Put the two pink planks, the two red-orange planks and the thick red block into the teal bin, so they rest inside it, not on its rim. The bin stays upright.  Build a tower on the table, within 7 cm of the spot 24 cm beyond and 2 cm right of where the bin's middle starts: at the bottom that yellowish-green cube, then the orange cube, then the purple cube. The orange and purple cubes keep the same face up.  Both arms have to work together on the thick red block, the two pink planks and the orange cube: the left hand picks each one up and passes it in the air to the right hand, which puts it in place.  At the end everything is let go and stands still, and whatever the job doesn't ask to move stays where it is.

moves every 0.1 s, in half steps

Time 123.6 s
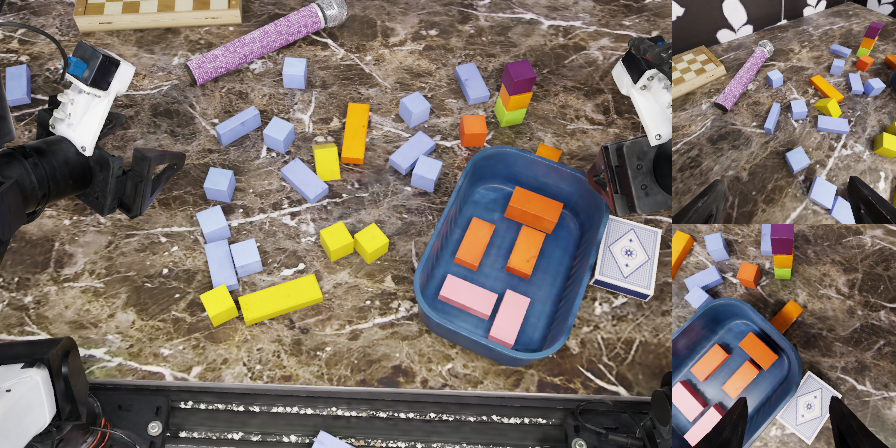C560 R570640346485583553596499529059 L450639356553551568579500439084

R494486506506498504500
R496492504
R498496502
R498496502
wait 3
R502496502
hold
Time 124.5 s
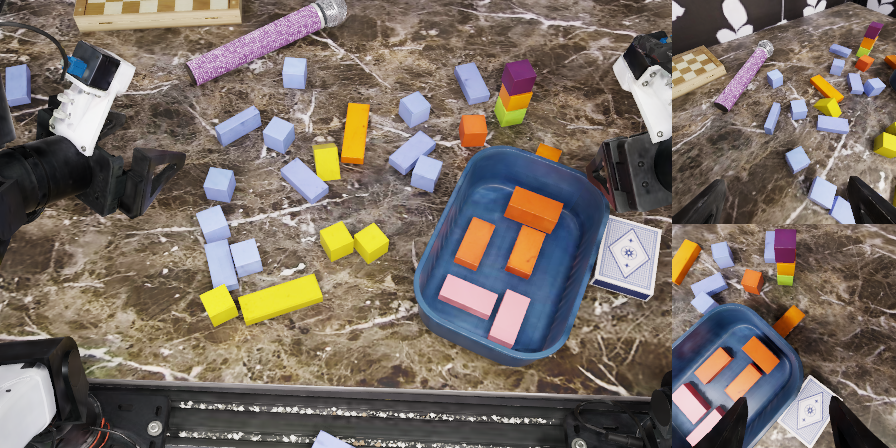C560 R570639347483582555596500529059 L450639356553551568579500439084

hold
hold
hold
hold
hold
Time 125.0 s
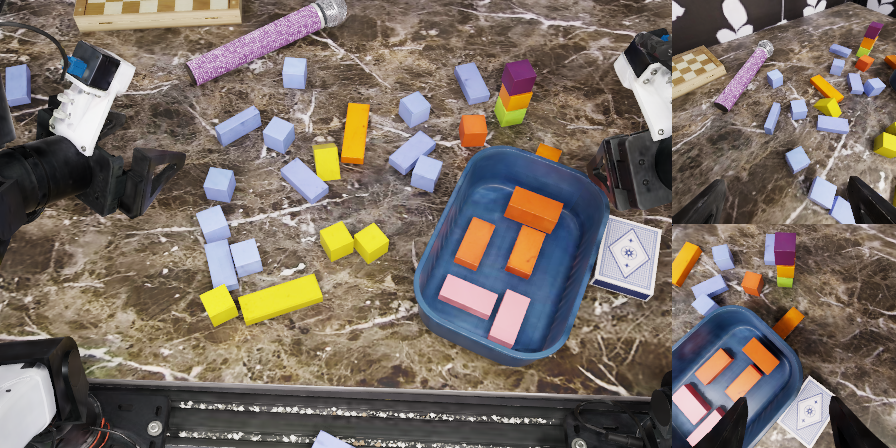C560 R570639347483582555596500529060 L450639356553551568579500439084

hold
hold
hold
hold
hold
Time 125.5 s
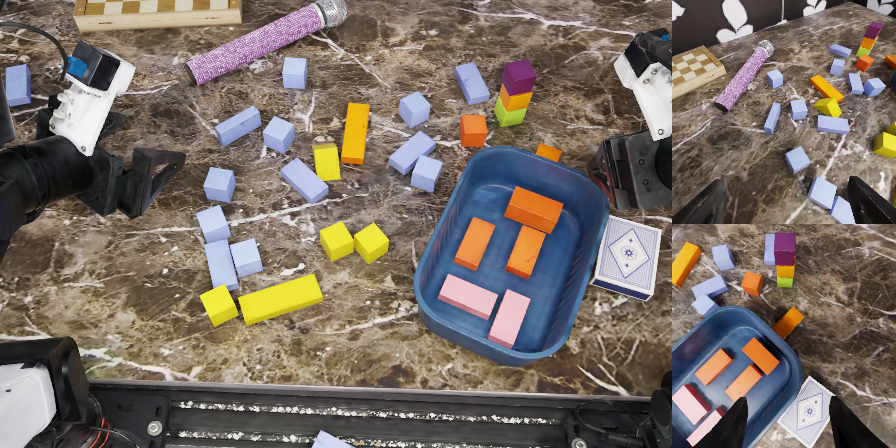C560 R570639347483582555596500529060 L450639356553551568579500439084

hold
hold
hold
hold
hold
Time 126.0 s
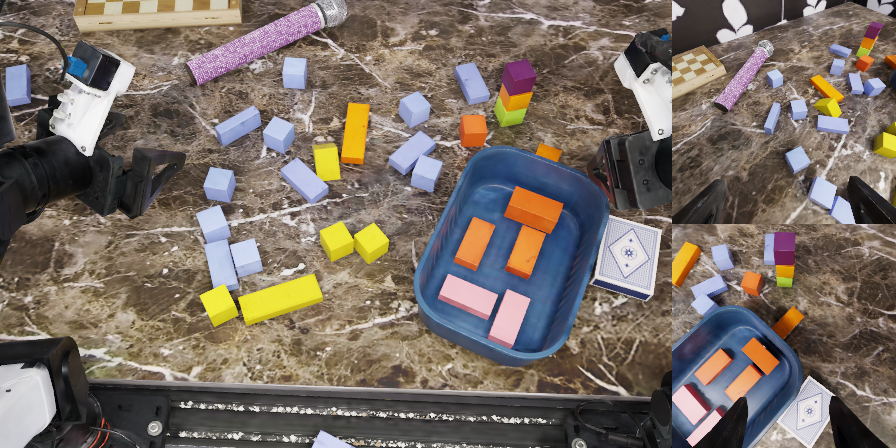C560 R570639347483582555596500529060 L450639356553551568579500439084

done
